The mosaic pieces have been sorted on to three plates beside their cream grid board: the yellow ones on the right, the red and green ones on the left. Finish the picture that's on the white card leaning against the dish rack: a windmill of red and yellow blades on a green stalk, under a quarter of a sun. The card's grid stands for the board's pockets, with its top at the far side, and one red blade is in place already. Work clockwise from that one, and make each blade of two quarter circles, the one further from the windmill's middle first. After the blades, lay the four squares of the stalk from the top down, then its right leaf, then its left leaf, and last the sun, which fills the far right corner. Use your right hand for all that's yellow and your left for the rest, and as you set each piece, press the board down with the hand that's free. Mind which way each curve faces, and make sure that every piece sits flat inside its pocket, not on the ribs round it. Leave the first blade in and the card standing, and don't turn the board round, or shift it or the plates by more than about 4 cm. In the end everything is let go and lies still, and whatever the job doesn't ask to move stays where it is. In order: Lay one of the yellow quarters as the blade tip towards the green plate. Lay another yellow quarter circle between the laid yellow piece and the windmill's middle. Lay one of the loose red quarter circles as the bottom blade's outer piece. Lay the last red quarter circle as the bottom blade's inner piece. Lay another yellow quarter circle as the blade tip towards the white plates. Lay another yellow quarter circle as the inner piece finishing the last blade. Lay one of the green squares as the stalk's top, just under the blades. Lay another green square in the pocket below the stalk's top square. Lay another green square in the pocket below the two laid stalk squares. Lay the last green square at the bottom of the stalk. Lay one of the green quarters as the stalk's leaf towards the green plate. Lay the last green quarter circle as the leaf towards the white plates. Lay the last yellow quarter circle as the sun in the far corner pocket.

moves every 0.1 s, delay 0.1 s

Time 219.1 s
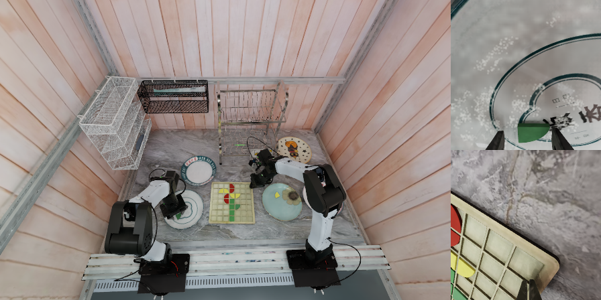C552 R535721361455589497584543534002 L446722322507599485585502553039

R516523490495501489500 L503503505
R516523491495501489500 L503503505
R516523491496501489500 L503503505
R515523491496501490500 L503503504
R515523491496501490500 L503503504
R516523491496501489500 L502503505
R516523490495501489500 L502503504
R516523490495501489500 L502498504
R516523490496501489500 L502493505
R515523491496501490500 L502493504
R515523491496501490500 L501493504
R516523490495501489500 L500493504
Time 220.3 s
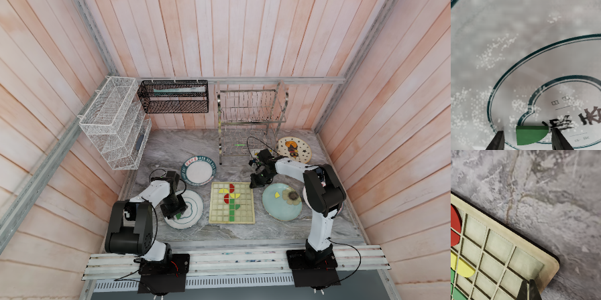C552 R535721361455589497584543534002 L446722322507599485585502552039

R515523490495501489500 L500493504
R515523490495501489500 L500493504
R516523491496501489500 L500493505
R516523491496501490500 L500493504
R516523491496501490500 L500494503
R515523491496501489500 L500496501
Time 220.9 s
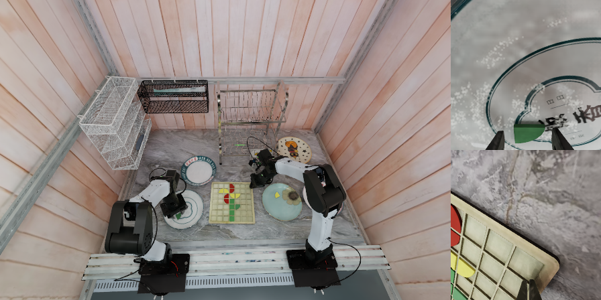C552 R535721361455589497584543534002 L446721323507599486585501552039

R515523490495501489500 L500498500
R516523490495501489500
R516523491495501489500
R516523491496501490500
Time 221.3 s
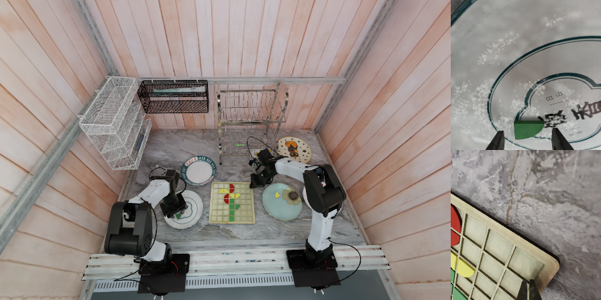C552 R535721361455589497584543534002 L446721323507599486585501553039

R515523491496501490500 L500503501
R515523491496501490500 L501506502
R515523490495501489500 L501508502
R515523490495501489500 L501510502
R515523490495501489500 L501510501
R516523491496501490500 L501509499
R516523491496501490500 L500509497
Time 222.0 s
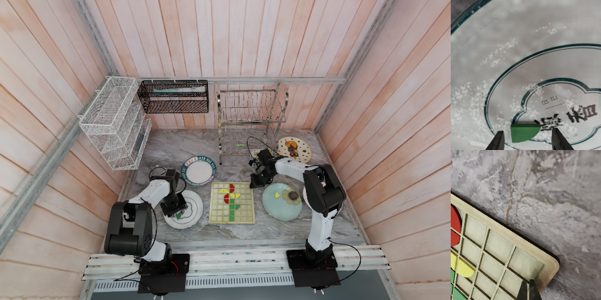C552 R535721361455589497584543534002 L446721325507599489585500553039

R515523491496501490500 L500509496
R515523490495501489500 L500509496
R515523490495501489500 L500509496
R516523490495501489500 L500508496
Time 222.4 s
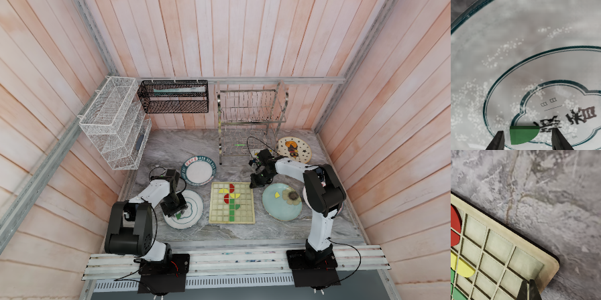C552 R535721361455589497584543534002 L446722324507599488585500553039

R516523491496501490500 L500505497
R515523491496501490500 L500503499
R515523491496501490500 L500503499
R515523490495501489500 L500502499500501500476
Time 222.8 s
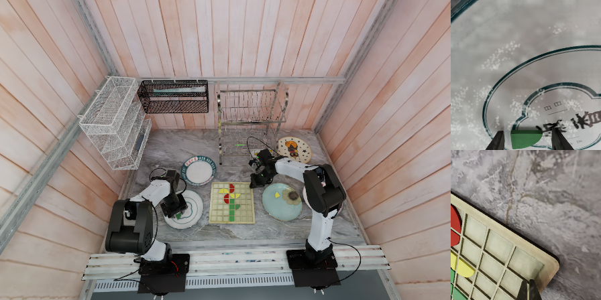C552 R535721361455589497584543534002 L446722324507599487585501553039

R515523490495501489500 L500502499500501500476
R515523490495501489500 L501502499500501500486
R516523491496501490500 L501501499499501500492
R516523491496501490500 L500501499499501500492
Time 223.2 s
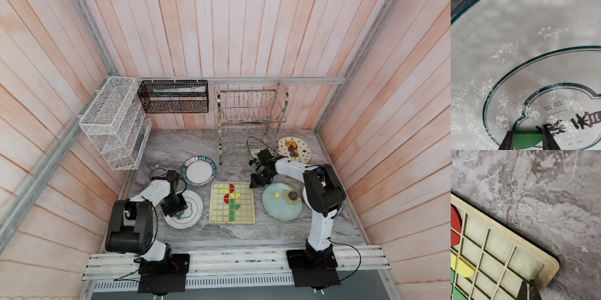C552 R535721361455589497584543534002 L446722324507599487585501553023

R515523491496501490500 L500501499499501500492
R515523490495501489500 L501492499
R515523490495501489500 L501483499
R515523490495501489500 L507472499500508499490
R516523491496501490500 L513461501502515498490
R516523491496501490500 L523460503504527497490
R515523491496501490500 L529464500505535496490
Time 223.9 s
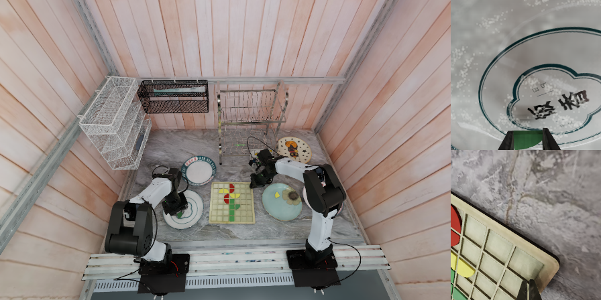C552 R535721361455589497584543534002 L450716325506599487591500542023

R515523490495501489500 L534473498504540495490
R515523490495501489500 L536478497504541495490
R516523490495501489500 L539480500505542495490
R516523491496501490500 L542482503505542495490
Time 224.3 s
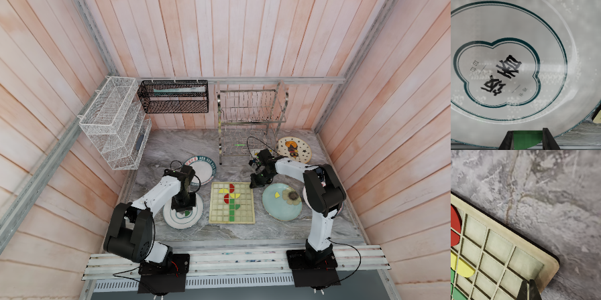C552 R535721361455589497584543534002 L462711324505599488600495501023

R515523491496501490500 L543486504505542495490
R515523491496501490500 L544489504504542495490
R515523490495501489500 L544491504505542495490
R515523490495501489500 L546491506506542494490
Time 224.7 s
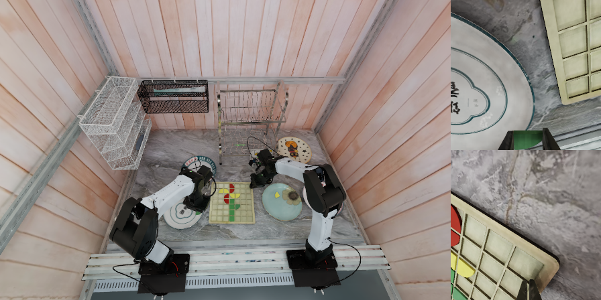C552 R535721361455589497584543534002 L476710324504599489591492458023

R515523490495501489500 L546493507506543494490
R516523491496501490500 L546494509506543494490
R516523491496501490500 L545496510507543494490
R515523491496501490500 L543497510507544493490
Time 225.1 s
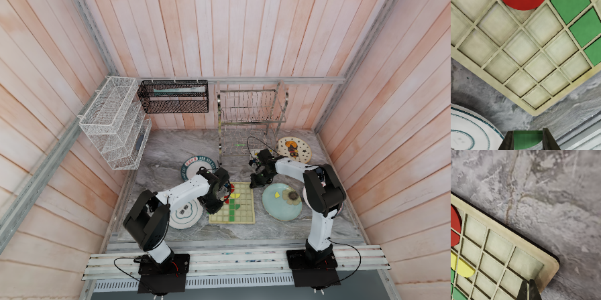C552 R535721361455589497584543534002 L490711324503599490564490424023

R515523490495501489500 L540499509507544493490
R515523490495501489500 L538500510507545494490
R515523490495501489500 L533504510507545494490
R515523491496501490500 L529508510508545494490
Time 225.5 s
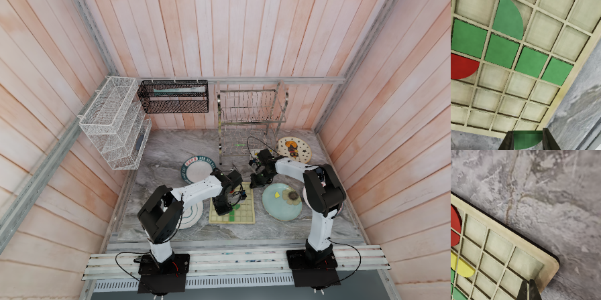C552 R535721361455589497584543534002 L501714324503600491526490404023

R516523491496501490500 L520510509507534495490
R516523491496501490500 L515511509506523496490
R515523490495501489500 L510506509504513497490
R515523489495501489500 L505503507503507498490
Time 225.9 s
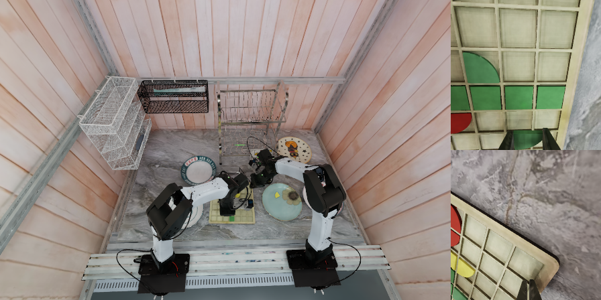C552 R535721361455589497584543534002 L505719325504600494499494400023

R515523490495501489500 L503499505502504498490
R516523491496501490500 L502497504502503498490
R516523491496501490500 L502497503
R515523491496501490500 L501496503
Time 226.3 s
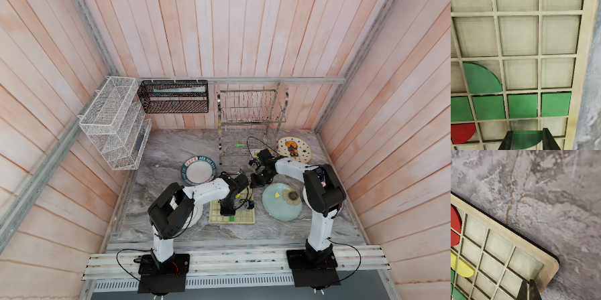C552 R535721361455589497584543534002 L506719326505600495496495400023

R515523490495501489500 L501496502
R515523490495501489500 L501496502
R515523490495501489500 L501496502
R516523491496501490500 L501496502
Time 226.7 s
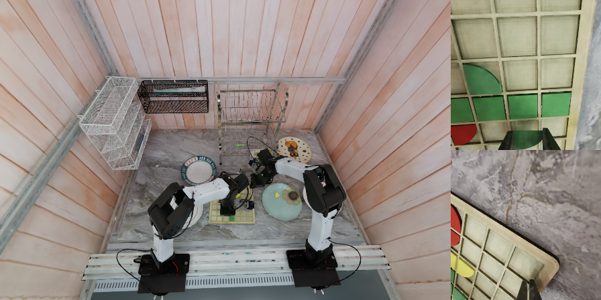C552 R535721361455589497584543534002 L506719326505600495494495400023

R516523491496501490500 L501496501
R515523491496501490500 L501496501
R515523489495501489500 L501496501
R515523490495501489500 L501497501
R516523490495501489500 L501497501
R516523491496501490500 L501497501
R515523491496501490500 L501498501
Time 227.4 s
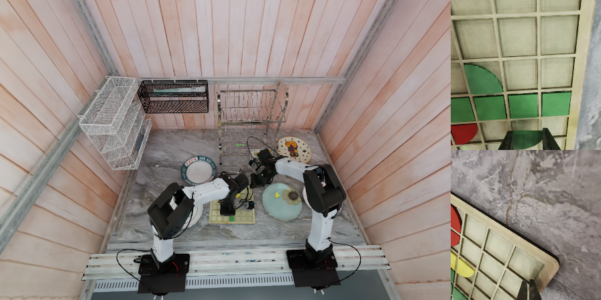C552 R535721361455589497584543534002 L506719326506600495494495400023

R515523491496501490500
R515523490495501489500
R515523490495501489500
R515523490495501489500 L501502500500499500490
R516523491496501490500 L501504500500498500490
R516522491496501490500 L501506500
R515523491496501490500 L500509501
R515523490495501489500 L499510500
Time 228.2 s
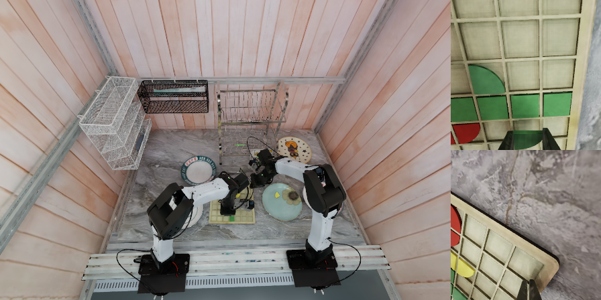C552 R535721361455589497584543534002 L507719327507600496495497400023

R515523490495501489500 L498511499
R515523490495501489500 L497511497498498502490
R516523491496501490500 L496511496498498503490
R516523491496501490500 L496511496498498503490
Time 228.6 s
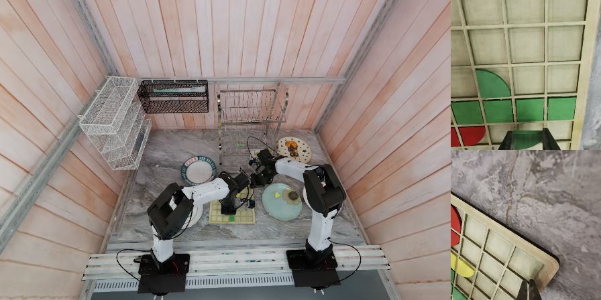C552 R535721361455589497584543534002 L507719327508600497495498400023

R515523491496501490500 L495511496498499503490
R515523490495501489500 L495511496497499503490
R515523490495500489500 L495511496497499503490
R516523490495501489500 L497509497498499502490
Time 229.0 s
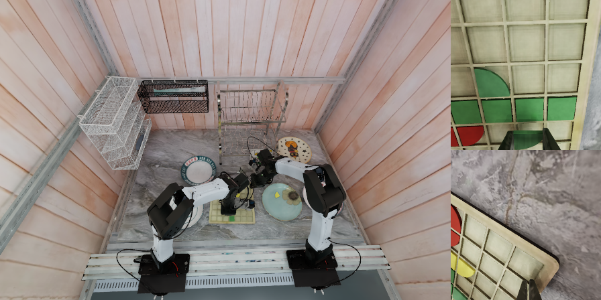C552 R535721361455589497584543534002 L507720327507600497496497400023

R515523491496501490500 L498507497
R515522491496501490500 L499503498
R515523491496501490500
R515523490496501489500
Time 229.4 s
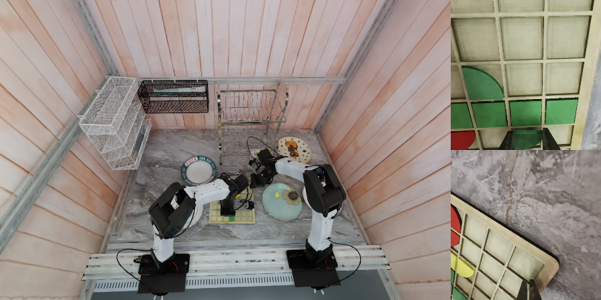C552 R535721361455589497584543534002 L506721326506600496496496400023

R515523490495501489500
R515523490495501489500 L500501500
R516523490495501489500
R516523491496501490500
R516523491496501490500
R515523491496501490500
R515523490495500489500
R515523490495501489500
R515523490496501489500
R515523491496501490500
R516523491496501490500
R516523491495501489500
R515523490495501489500
R515523490496501489500 L498501501
R515523491496501490500 L496501502499500501490
R516523491496501490500 L494500503
R516523490495501489500 L493499504
R516523490495501489500 L493499504
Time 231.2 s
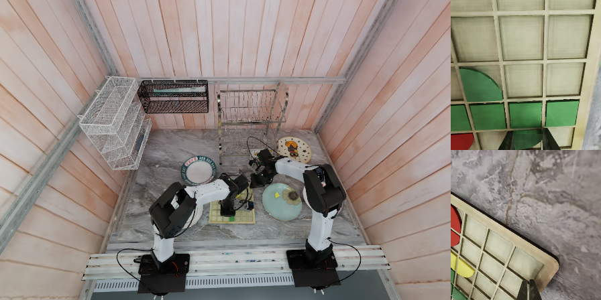C552 R536721361455589497584543534002 L506722326506600495496495400023

R515523490495501489500 L493500504
R516523491496501490500 L493500504
R515523491496501490500 L493500504
R515523491496501490500 L493500504
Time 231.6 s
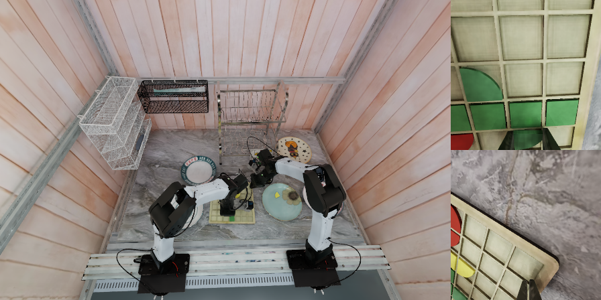C552 R536721361455589497584543534002 L506722326506600494496494400023

R515523490495501489500 L493500504
R515523490495501489500 L494500504
R516523490495501489500 L495500503
R516523491496501490500 L495500503
